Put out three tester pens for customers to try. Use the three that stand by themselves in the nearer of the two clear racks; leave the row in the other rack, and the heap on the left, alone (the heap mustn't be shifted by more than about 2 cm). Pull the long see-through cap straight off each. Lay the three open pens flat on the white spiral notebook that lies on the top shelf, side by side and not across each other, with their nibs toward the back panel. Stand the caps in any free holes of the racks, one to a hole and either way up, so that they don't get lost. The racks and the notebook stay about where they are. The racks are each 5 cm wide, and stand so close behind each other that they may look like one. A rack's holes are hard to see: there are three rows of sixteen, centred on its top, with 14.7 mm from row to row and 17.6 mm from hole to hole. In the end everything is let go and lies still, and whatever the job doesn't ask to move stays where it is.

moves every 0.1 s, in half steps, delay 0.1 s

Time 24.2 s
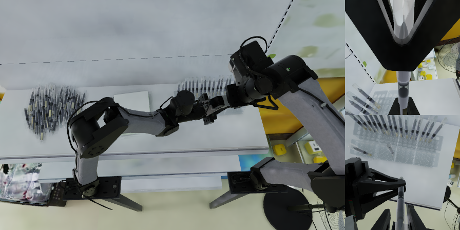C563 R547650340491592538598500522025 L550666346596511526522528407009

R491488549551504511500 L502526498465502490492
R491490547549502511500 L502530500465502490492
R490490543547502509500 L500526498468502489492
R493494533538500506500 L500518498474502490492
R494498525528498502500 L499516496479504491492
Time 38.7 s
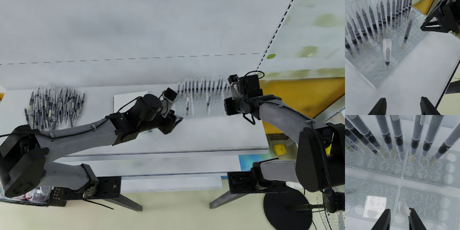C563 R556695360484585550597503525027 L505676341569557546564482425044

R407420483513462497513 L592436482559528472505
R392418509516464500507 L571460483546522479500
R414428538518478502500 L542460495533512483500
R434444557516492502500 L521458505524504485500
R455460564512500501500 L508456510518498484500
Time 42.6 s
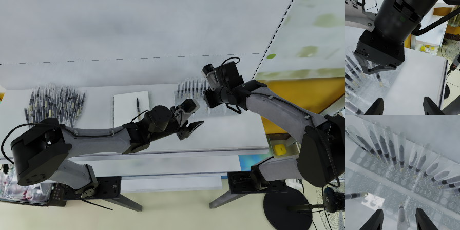C563 R533681364473582550588500547042 L522669337583533545548501412049

R503508495
R503508495
R503508495498500500460
R503508495498500500460
R503508495498500500481
R503506497498500500490
R503506497498500500490
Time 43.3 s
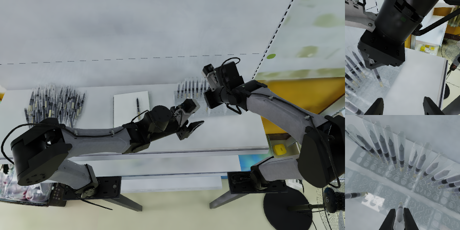C563 R533682364473582551588500547012 L522669337583533545548501412049

R501506496498500500490
R504504493497500497490
R507502489493500496490
R507490487491500496490
R509478486491500494490
R509460488491500496490
R506444491493500496490
R502426498
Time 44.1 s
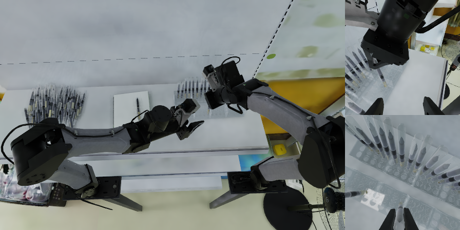C563 R534681362475585547588500547012 L522669337583532545548501412049

R502416502
R502420502
R504426501
R510424484
R517420469
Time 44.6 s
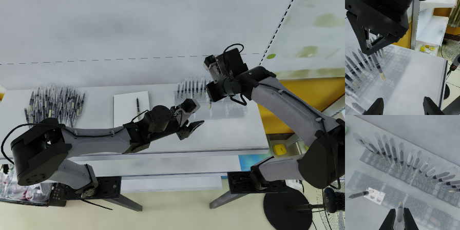C563 R534669362475585546588500547012 L522669337583532545548501412049

R525414450505498503490
R532414438511498507490
R534432438513498507490 L500496500
R533452446513498507490 L502492500503500497500
R520484464505498503490 L524494513507500487500
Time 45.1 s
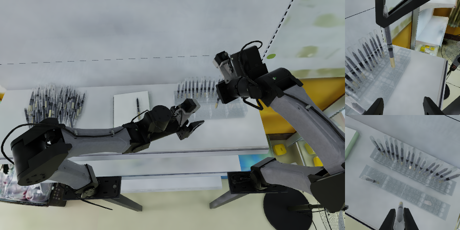C563 R539655353472580553588500547012 L522669337583532545548501412049

R510504482 L543494528513498478500
R501506496 L568506544517498469500
L581522551518498467500
L577518548514498472500
L570504544513498478500
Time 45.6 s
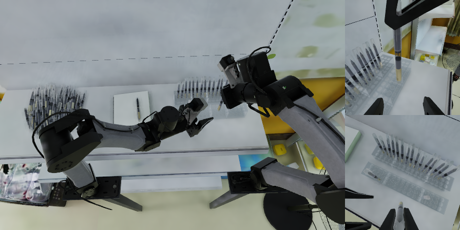C563 R541654349471579554588500547012 L533672342586522546547501412049

L563488541510498484500
L557496539507498489500
L535516528
L515532518
R500494502 L500540510
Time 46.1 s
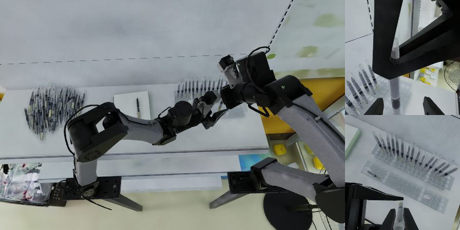C563 R541655349472580553588500548012 L545667348588510547547501412049

R500494502 L498538510
R500494502 L498538510
R498492502 L498538510
R498492502 L498532508
R498494502 L497518505
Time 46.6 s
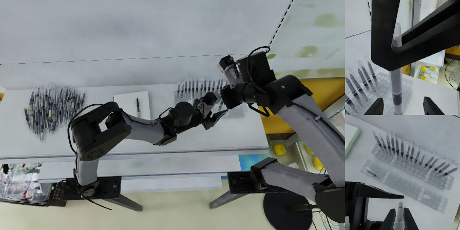C563 R541655349472580552588500548012 L545671349587512547547501412049

R498494502 L498504502
R500494502
R500494502 L498504502
L498506502
L498508502
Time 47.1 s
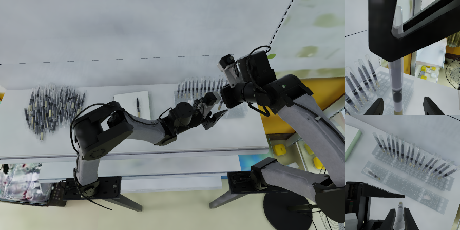C563 R541654349471580553588500548012 L545671349587511547548501412049

L498508500
L498506500
L498506500
L498506500
L498506500
L498506498500500502460
L498506498500500502460
L498506500500500502471
L501504494500502500490
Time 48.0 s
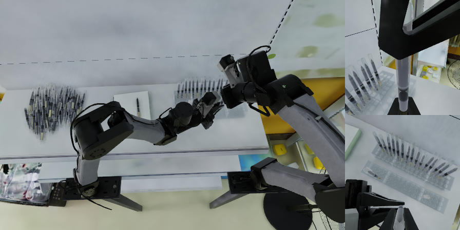C563 R541654349471580553588500548012 L544672350586511549549501413009

L501504494500502500492
L501504494500502500492
L501504494498502500492
R495466511505500503490 L497534493493502513492
R489434520511500507490 L493566492486502526492
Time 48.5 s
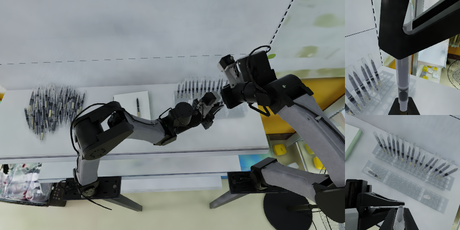C563 R541654349471580552588500548012 L544672350586511549549501413009

R486384528517500508490 L486584491480500536492
R482340535526502514490 L480608487475500550492
R485324529527502516490 L475620484473500557492
R489332520525504516490 L469638481469502565492
R502426490500502502490 L483570476481506541492
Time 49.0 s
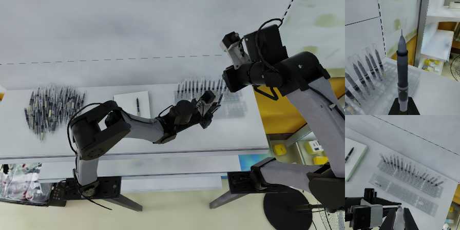C563 R539631354468573560587499549012 L541678352583524551552500415009

R514514464472502488490 L496510481492506519492
R501564486465502482490 L471478467480496514492
R485566519472502486490 L443462450467484517492
R471574547478502489490 L408448445453472516492
R467580558480502489490 L382446451445462516492
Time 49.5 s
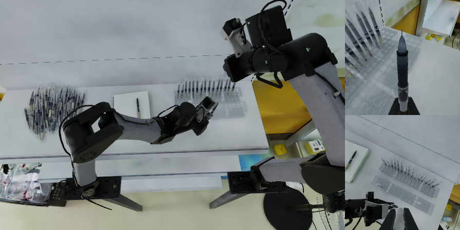C563 R538629356471579554587500549012 L535686346575546546554497416009

R471594549482502490490 L359474473440456519492
R475608539484502490490 L343504486435454524492
R482626525484502490490 L336526498432452528492
R485636519482502490490 L335530504430452527492
R486638517482502488490 L344528502431456526492
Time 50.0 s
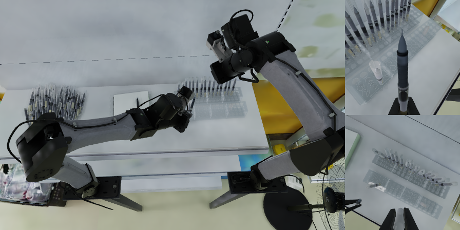C563 R534649362477589540587500549012 L511681344558567546574479437009

R486638517482502488490 L354518500432460520492
R486632515484502488490 L366502505435460516492
R490628510484502488490 L372492504438462513492
R490604508490502492490 L374492503438462513492
R491586504493502494490 L373504498433464514492
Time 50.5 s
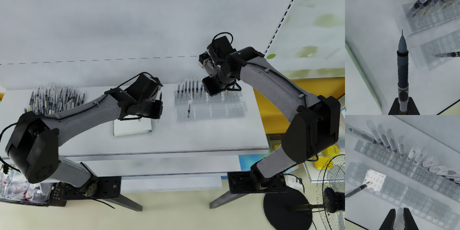C563 R533674364484595527587501549012 L482687351535588531592473472009

R497572493495502495490 L374516496431464515492
R503570484493502494490 L376518495431466515492
R504556482493502494490 L399520494442472512492
R501540486495502495490 L419524494451480509492
R500526490 L453534479464490504492
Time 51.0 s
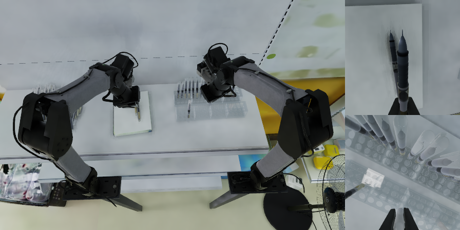C563 R533684364486596524587501549012 L458693360521597508597478508009

R500524490497502495490 L477542472475498501492
R501524486495502495490 L495522468484502498492
R501524486495502495490 L498510471488502497492
R503522486495500495490 L501498478490502498492
R502516492 L500496480490502498492
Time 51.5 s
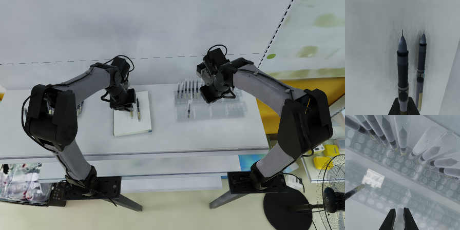C563 R533686363486596524587501548012 L453699359519598500597481513009

R502508498 L501494478490502498492
L499494477490502498492
L499496477490502498492
L499496479490502498492
L498496483492500500492
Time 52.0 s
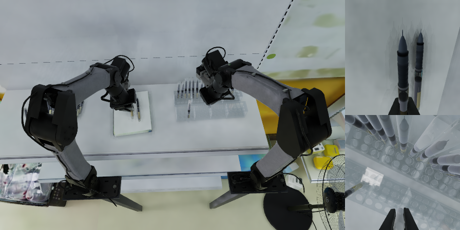C563 R533687362487597523588500548012 L454699358520598498597480512009

L496496489
L497496495
L498496502
L499496504
L501496506
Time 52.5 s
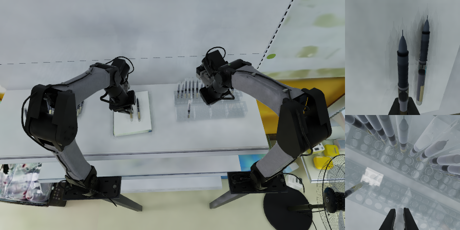C563 R533687362488597523588500548012 L453699356520598494597481513009

L501496506
L501496506
L501496506
L501496506
L501496506
L501496506
L501496504
L501498504
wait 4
R503504497 L501510504502500498492
R504508493 L503520507
R504512493 L501526504
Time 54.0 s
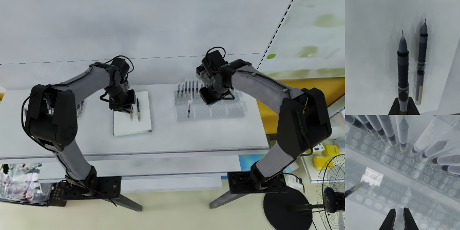C563 R533687362488597523588500548012 L453699356520598495597481513009

R503514495 L500530502
R500508500 L499534496
R500506502 L496538489
R500508500 L497536487
R500510498 L498530489
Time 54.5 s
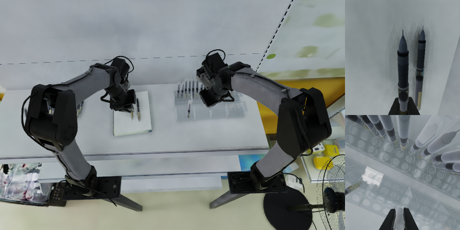C563 R534689362488597523588500548012 L454700358521598498597480513009

R503514497 L498526491
R503516495 L498524491
R503516495 L498524491
R503516497 L498524489
R502512502 L498522491
